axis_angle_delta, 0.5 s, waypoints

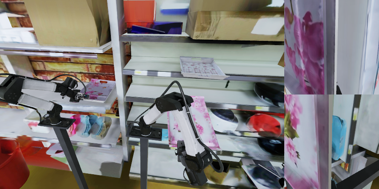R -96 -528 234, 82 -5 -56, -57 -6 -82, 3. L 235 246 256, 64 -12 -75, -76 0 -65, 3. Camera -628 -389 855, 85 14 -50, 16 -99 0

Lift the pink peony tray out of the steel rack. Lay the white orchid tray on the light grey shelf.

right position: 4.1 1.6 2.6; rotation: -0.11 -0.59 0.80 4.5; gripper: 0.0
left position: 0.5 -1.1 -1.6; rotation: -0.74 -0.17 -0.65 4.1; gripper: 0.0
